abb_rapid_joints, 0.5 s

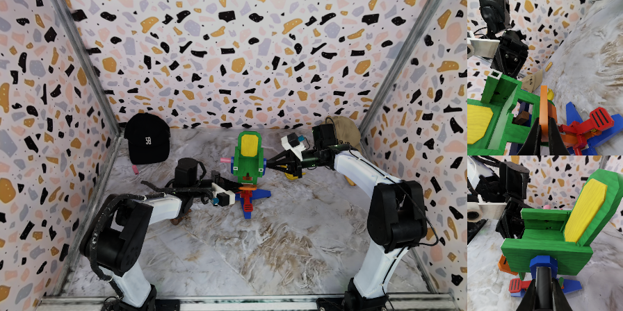R joints 9 108 82 -30 -72 -53, 385 -81 217, 3 97 -25, 100 -3 0, 13. L joints -20 98 45 32 59 71, 324 28 170, 15 -98 -16, -61 4 -79, 8. Camera -139 70 867, 65 -3 -76, -2 -100 3
T_ROB_R: MoveAbsJ [9.4,107.6,82.0,-30.1,-72.5,-52.9], vmax, fine, tool0;
T_ROB_R: g_MoveTo 13.5;
T_ROB_L: MoveAbsJ [-19.9,98.0,45.3,31.8,59.3,70.8], vmax, fine, tool0;
T_ROB_L: g_MoveTo 7.8;

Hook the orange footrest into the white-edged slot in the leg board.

T_ROB_R: MoveAbsJ [9.7,107.6,81.9,-30.6,-73.5,-52.8], vmax, fine, tool0;
T_ROB_R: g_MoveTo 0.0;
T_ROB_L: MoveAbsJ [-20.4,99.9,41.0,45.3,55.2,77.0], vmax, fine, tool0;
T_ROB_L: g_MoveTo 0.0;
